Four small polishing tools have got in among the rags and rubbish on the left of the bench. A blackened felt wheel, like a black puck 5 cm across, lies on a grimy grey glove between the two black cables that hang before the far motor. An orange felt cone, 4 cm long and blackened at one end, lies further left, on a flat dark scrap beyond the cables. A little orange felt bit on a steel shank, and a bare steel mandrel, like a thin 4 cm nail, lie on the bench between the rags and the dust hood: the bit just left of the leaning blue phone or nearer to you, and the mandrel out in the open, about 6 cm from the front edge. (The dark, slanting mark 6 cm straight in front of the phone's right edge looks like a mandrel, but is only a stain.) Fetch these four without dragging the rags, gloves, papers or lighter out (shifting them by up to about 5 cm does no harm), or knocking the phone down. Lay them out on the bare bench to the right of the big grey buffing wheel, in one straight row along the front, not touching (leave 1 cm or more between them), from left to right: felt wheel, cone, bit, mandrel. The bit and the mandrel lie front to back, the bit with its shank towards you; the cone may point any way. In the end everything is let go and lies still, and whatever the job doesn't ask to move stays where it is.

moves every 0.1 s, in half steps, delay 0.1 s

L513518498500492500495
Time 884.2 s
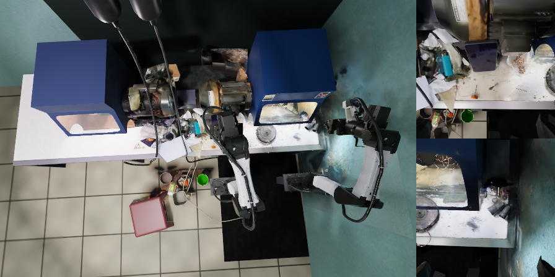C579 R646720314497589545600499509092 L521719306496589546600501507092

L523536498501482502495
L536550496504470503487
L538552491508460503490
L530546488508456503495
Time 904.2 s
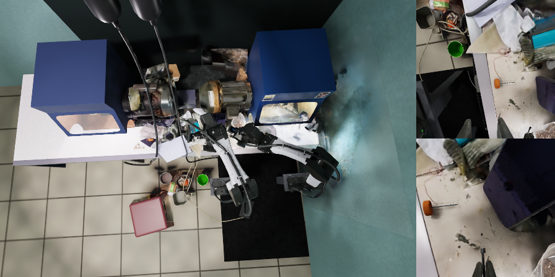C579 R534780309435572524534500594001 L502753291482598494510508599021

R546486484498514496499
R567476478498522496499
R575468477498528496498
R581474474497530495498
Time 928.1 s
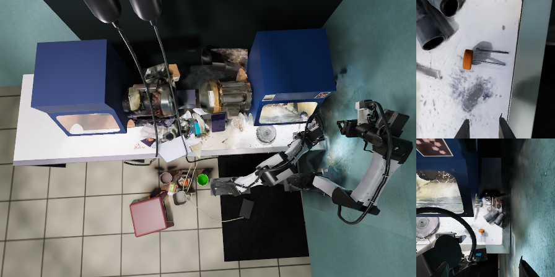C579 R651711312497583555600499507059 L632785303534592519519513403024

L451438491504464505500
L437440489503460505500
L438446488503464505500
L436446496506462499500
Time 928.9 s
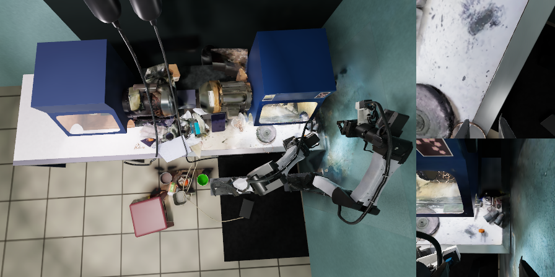C579 R651711312497583555600499507059 L613777295517596523547513412024

L404466518511458490500
L408466521512458488500
L409466520514458487500
L410470517512458488500
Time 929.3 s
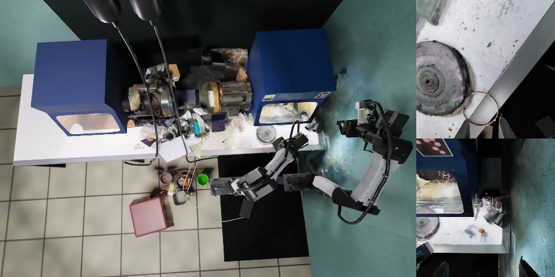C579 R651711312497583555600499507059 L600776295514595527560513421024

L410472515513458489500
L408472516513458489500
L410474515513460489500
L408474516513460489505
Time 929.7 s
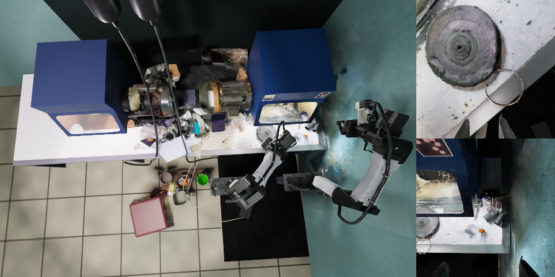C579 R651711312497583555600499507059 L584774296512594532576512437024

L406476512513460489505
L408478512514462491500
L409478509514462491500
L406480508512462492500
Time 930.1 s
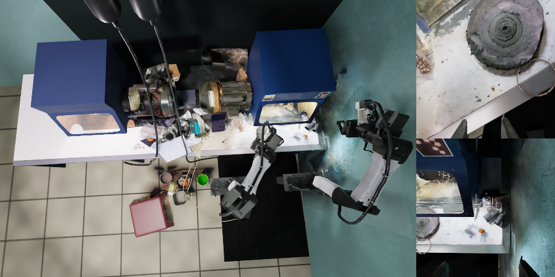C579 R651711312497583555600499507059 L570773297509592537588510453028

L408482507510462493500
L409484504509464491500
L408486498507464492500
L413488496506468490500
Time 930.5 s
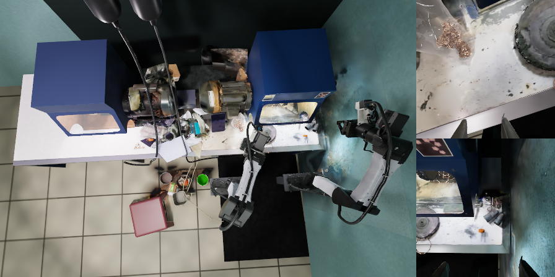C579 R651711312497583555600499507059 L555771299503590543596509473028

L417488494506470490500
L416490492505472488500
L424490490505474488500
L424490490505476488500
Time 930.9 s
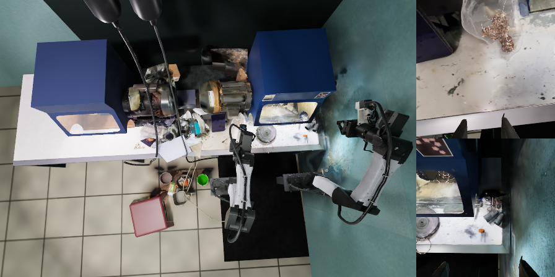C579 R651711312497583555600499507059 L540770299498589545600505494028

L425490488505476488500
L429490488504478489500
L429488488505478488500
L427488491506476486500
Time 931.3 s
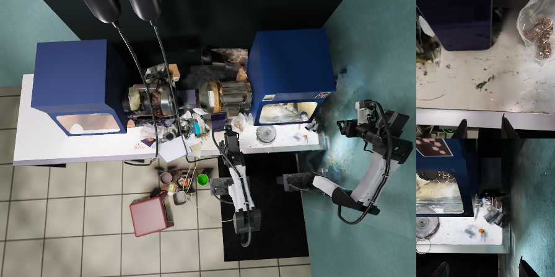C579 R651711312497583555600499507059 L528770298495589544599500511028

L432486493507478488500
L432482498507478488500
L427474500509476487500
L428468504510478488500
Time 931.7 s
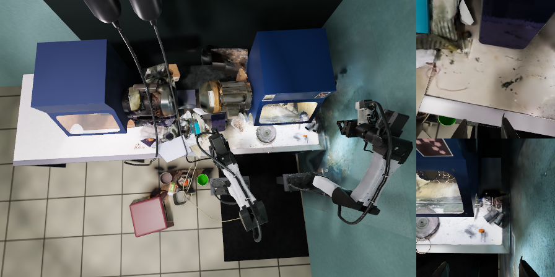C579 R651711312497583555600499507059 L514772295494591541595493530028

L428468502513478489500
L423468502513476489500
L428470502511476490500
L427468500510476488500
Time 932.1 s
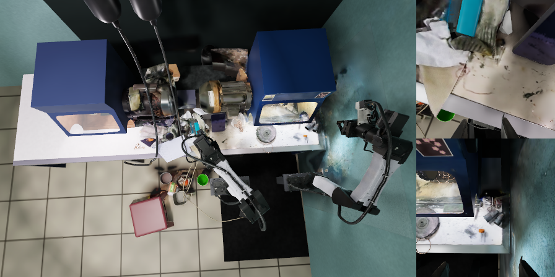C579 R651711312497583555600499507059 L502772293494591541588485546028

L421468498510474488500
L426468498511476490500
L425470497511474490500
L420470495510472488500
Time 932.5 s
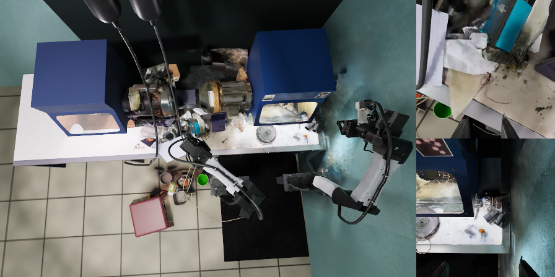C579 R651711312497583555600499507059 L490771292495592540578479559028

L425470497508474489500
L422470496508470489500
L417470494509468487500
L421470494508468489500
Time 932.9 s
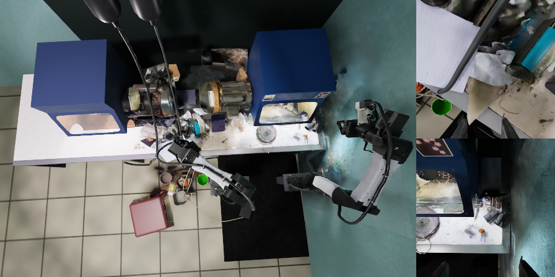C579 R651711312497583555600499507059 L478771290497592539567473569028

L419472493508468489500
L416470492507466488500
L420470492508468489500
L420472490508466489500
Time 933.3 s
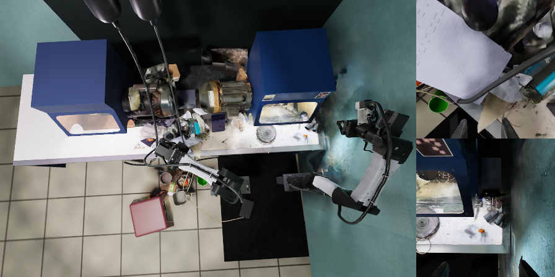C579 R651711312497583555600499507059 L466770289499593538552468579028

L417472489507464488500
L420472490508466489500
L419474488506464490500
L414472488507462488500
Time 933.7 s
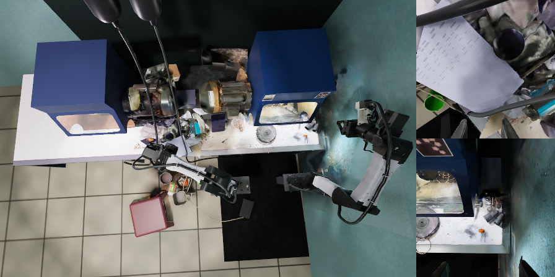C579 R651711312497583555600499507059 L454770287500593537536465587028

L419472488506466490500
L416476488505464488500
L415478490505464488500
L414478493506464490500
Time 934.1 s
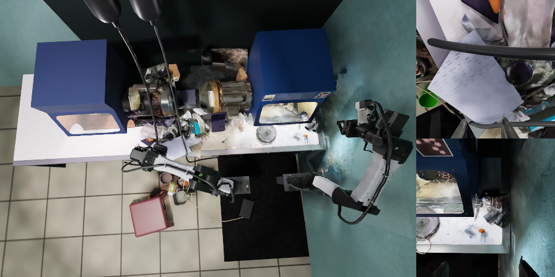C579 R651711312497583555600499507059 L441770286502593537518463591028

L418490505505468493500
L420500519505474493500
L426506527506476495500
L447502519505482496500
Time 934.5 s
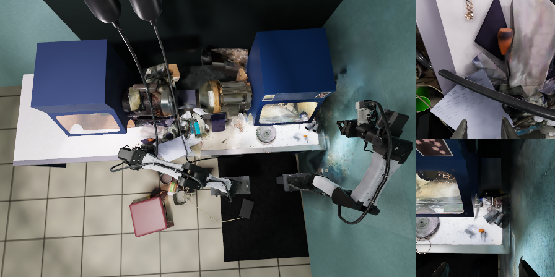C579 R651711312497583555600499507059 L428772288502593537504463593028

L463498520505486497500
L468492525505492502500
L472494529506494504500
L478496528505496502500
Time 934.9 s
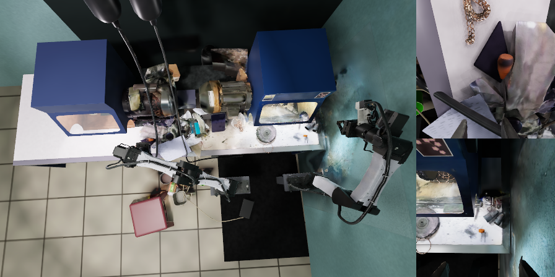C579 R651711312497583555600499507059 L422775290502593537497463593028

L483494524
L484490517
L486488516504496503500
L487488515
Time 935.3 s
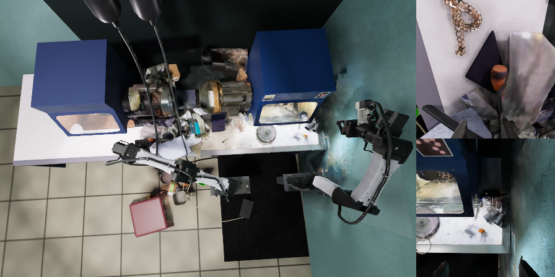C579 R651711312497583555600499507059 L419778294502593537497463593028

L486488516
L486490513
L488488508
L493486504
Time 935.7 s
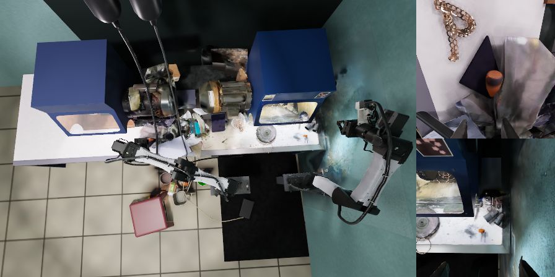C579 R651711312497583555600499507059 L418779296502593537497463593028

L495480503
L494480501
L495480503
L495482503
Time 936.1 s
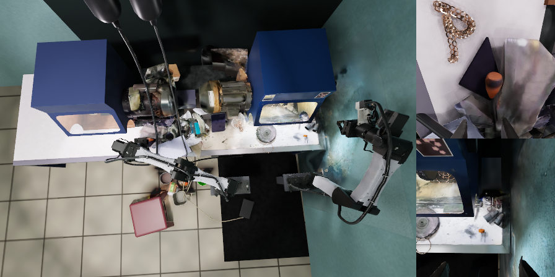C579 R651711312497583555600499507059 L418780296502593537496463593028

L496486502
L498488501
L498490501
L500494500
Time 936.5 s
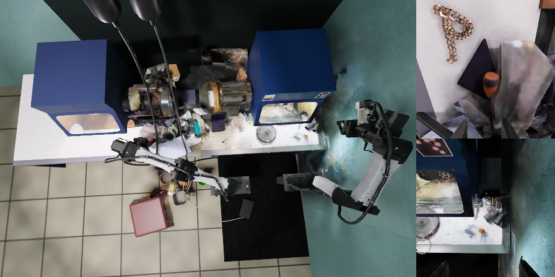C579 R651711312497583555600499507059 L417778297501593538496462592028

hold
hold
R500524496503500501495
R498550492503500501495
R497576484501500502488 L498502501497502504500
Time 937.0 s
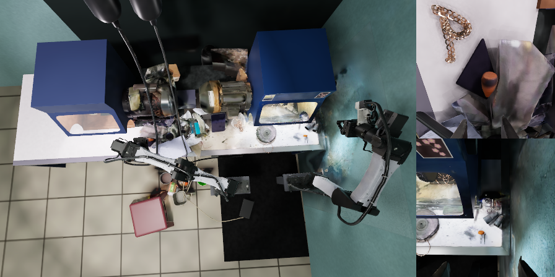C579 R651711313497582556600499507057 L417778297501592538496462592028

R498588483499500503490 L497506504494502505500
R498594483499500503495 L495510504492504506500
R498596483499500503490 L496520506489504510500
R500596482500502500490 L494528510486504511500
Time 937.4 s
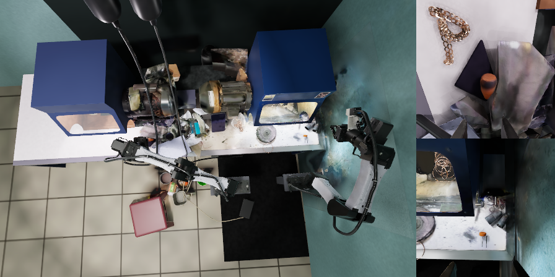C579 R650724311496581559600500508046 L417778297500592538497462592028

R500596482500502500495 L498532505482504509500
R502568486 L495508503486502511500
R502568486496502502491 L494516501488502508500
R502576490501502502491 L495522498491500504500
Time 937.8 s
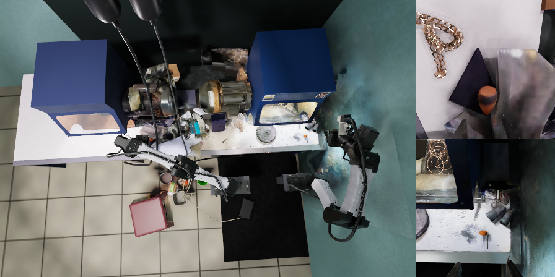C579 R649738308496579561600499508034 L416784300498594534501466594028

R501594484499502503495 L493524504494500505500
R500598482498502501491 L495534504493500504500
R501598484498502501491 L502538504494500501500
R499598485498502501495 L502536504494500501500
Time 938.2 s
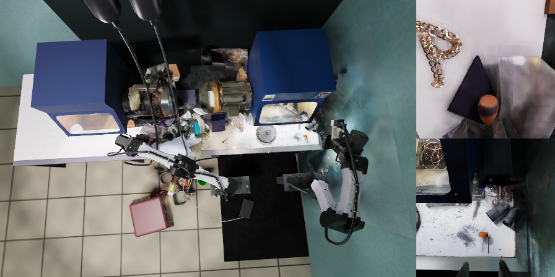C579 R648751307496577563600499508022 L415787302495594534502466594028

R499598485 L503534501493498499500
R497594486 L500526500493498499500
R498586487 L500526500493498499500
R499560489 L499526498493500499500
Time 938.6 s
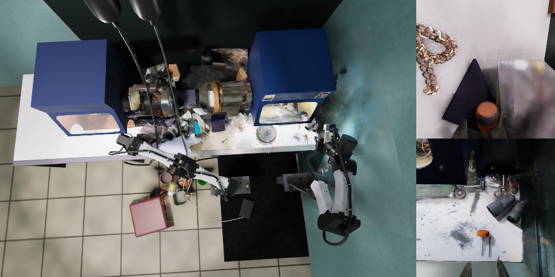C579 R648764306496577564600499508019 L415789303495594534502466594028

R499552489495502503493 L499526498493500499500
R499546494496502502493 L499524498493500499500
R498550492 L498520501494500501500
R498548492 L496516502494500501500
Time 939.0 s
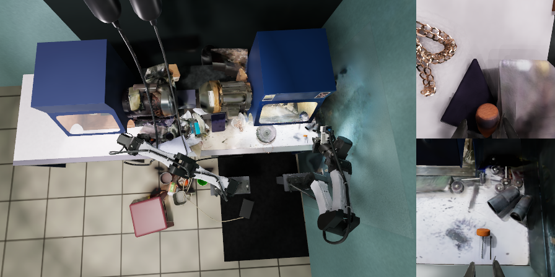C579 R648772306496577564600499508013 L416790303496594534501467594028

R497542490495502503500 L496516500494500501500
R497538490495502503500 L496516500494500501500
R497536490495502503500 L497516499494500501500
R498536492495502503500 L497516499494500501500
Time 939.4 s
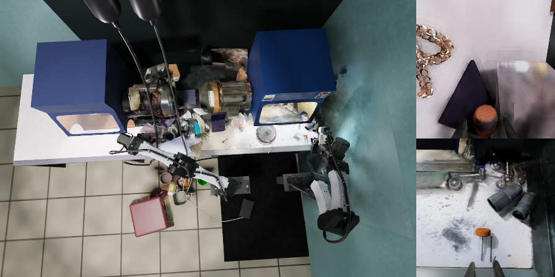C579 R648775306496576565600498507013 L416790303496594534502466594028

R497538490495502503500 L497516499494500501500
R497534490493502504500 L500514500
R497528490493502504500 L502512499
R496522493495502503500 L502508499
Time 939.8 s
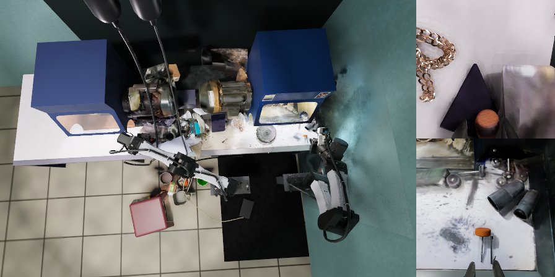C579 R648778305497576565600498507013 L415791303495595532502468595028

R496520493495502503500 L503508501
R497520490495502503500 L503506501
R500520491495504503500 L503506501
R499516494495502503500
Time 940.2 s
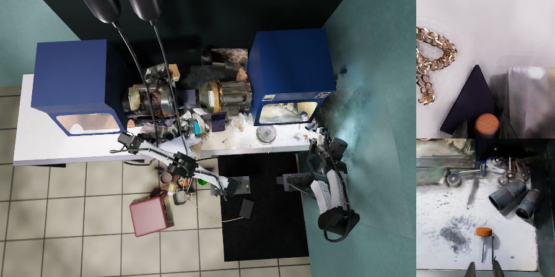C579 R648779305496576565600499508013 L415793303495595530502470595028

R500510496 L500494500
R501504497 L500494500
L500496500
L500494500
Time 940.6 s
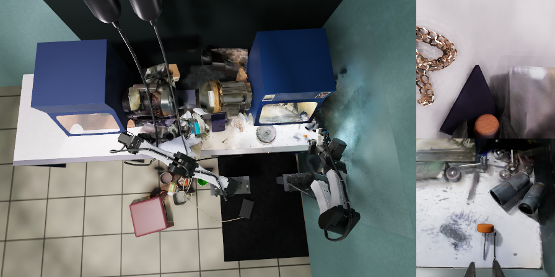C579 R647780304496577563600500507013 L415793303496595530502470595028

L500494500
L500496500
L500496500
L500496500
L500496500
L500496500
L500496500
L500496500
L500496500
L500496500
L500496500
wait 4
L500496500500500500483
L500496500500500500483
L499496498501498502491
L497496499501498502491
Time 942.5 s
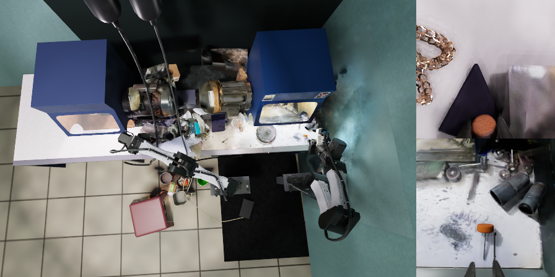C579 R647780304496577563600500507013 L416793303496595531502469595021

L497496499498500501491
R498520501500504500500 L496490497
R495538503500508500500 L493484499
R496554502497508499500 L492476497
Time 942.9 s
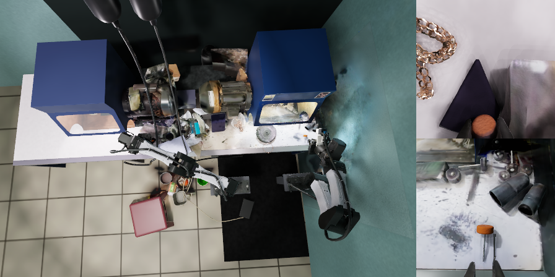C579 R647781305496577564600500507013 L416792303497595530501470595021

R501560502496508500500 L493470495
R505550502496506500500 L493460490
R503540501496504500500 L491452486501500506490
R502528499 L489442487502500508490
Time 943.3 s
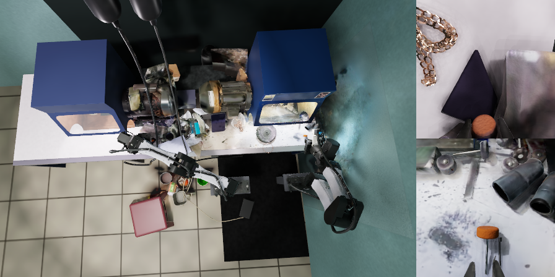C579 R646790306496577564600500506013 L417789303499595530501470595021

R501518502 L489436486503500510490
R501512502 L484432486503502512490
R503508501 L484436486503502512490
R503506501 L483444488503502512490
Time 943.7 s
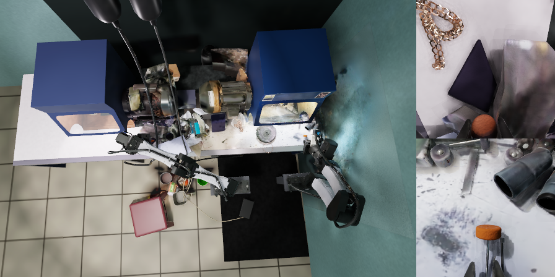C579 R646793306496578563600500506013 L419785301500596529499471596021

R503506501 L487456491503502510490
R503504501 L488458490502504508490
R503504501 L488460490502504508490
R503504501 L485468492503504510490
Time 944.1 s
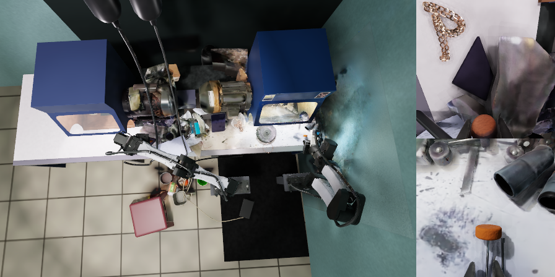C579 R646794306496578563600500506013 L418777300497595530500470595021

R503504501 L490492489
L496500491
L494500492
L495500494
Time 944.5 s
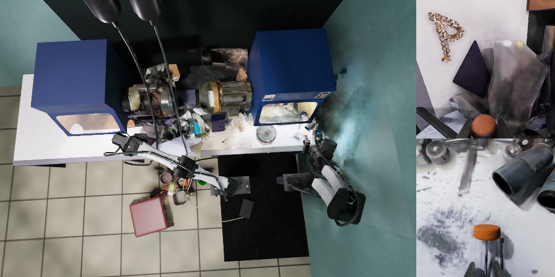C579 R647795306497578562600500505013 L417774299495595531501469595021

L491500495
L493506495
L493506495
L493506495
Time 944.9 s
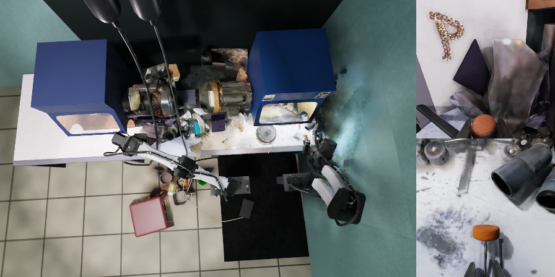C579 R647795306497578563600500504013 L417773299495595531501469595021

L495506498
L496506500
L498510501
L498510501
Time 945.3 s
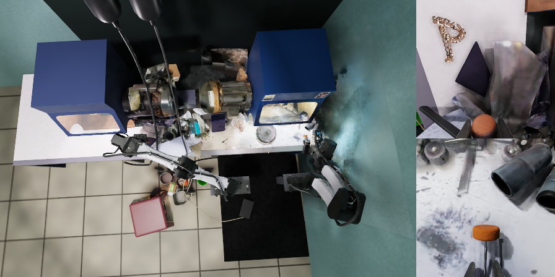C579 R647795306497578563600500504013 L417773298494595531503469595021

L500510500
L500510500
L502506499
L502506499
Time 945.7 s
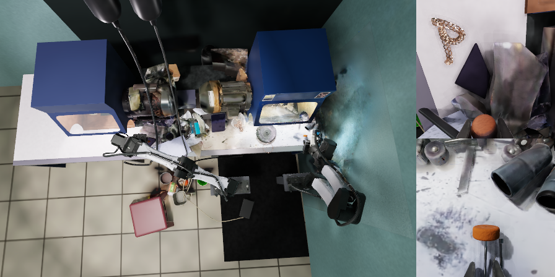C579 R647795306497578563600500504013 L416773299494595531503469595021

L503506501
hold
hold
hold
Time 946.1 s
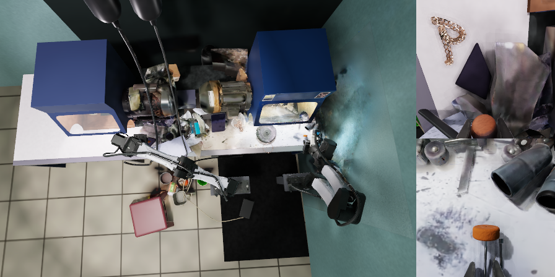C579 R647795306497578563600500504013 L416774298495595531503469595021

R500500500500500500487
R500500500500500500487
L500496500
L500494500
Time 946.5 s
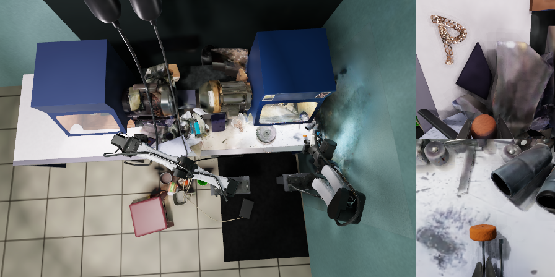C579 R647795306497578563600500504001 L417775298496595530502470595021

L500492500
R497494499 L500494500
R497488499 L500494500
R489484496500498500498 L500494500
R484482499502496499498 L500492500
R488482503 L500492500
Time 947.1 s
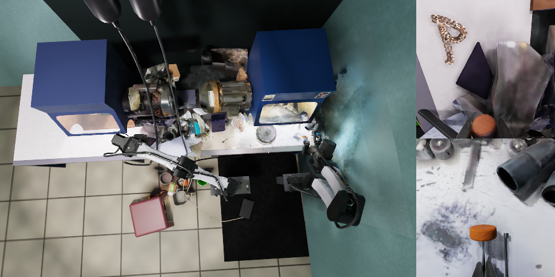C579 R645795304496579561600500506001 L417775298496595530502470595021

R492486506 L500492500
R494492505 L500492500
R492496502 L498490501
R496502502 L498490501
